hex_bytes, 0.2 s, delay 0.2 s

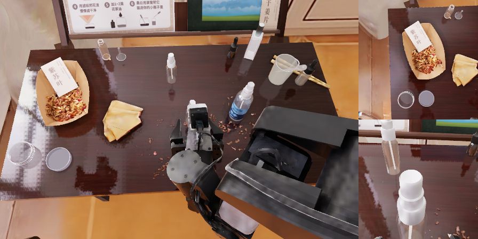R 40 517 233, -5 31 95, 100 -3 6, 59. L -283 240 216, -1 89 46, 100 1 2, 92. Camera 551, 1 91 42, 100 -2 0

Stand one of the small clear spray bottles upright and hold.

7E681C7FC7E37EA8066DC800800800800800800000
